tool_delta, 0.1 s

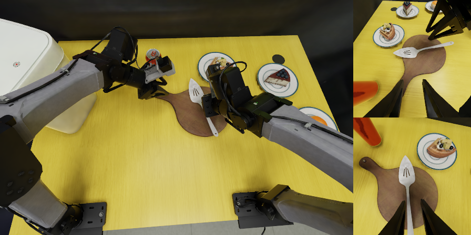R 135 502 259, -11 82 57, 96 -6 27, 32. L -27 487 293, 75 66 10, 15 -1 -99, 40. Camera 612, 3 93 35, 100 -3 0

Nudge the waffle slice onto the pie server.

R496508478501494496501 L500500500500500500499
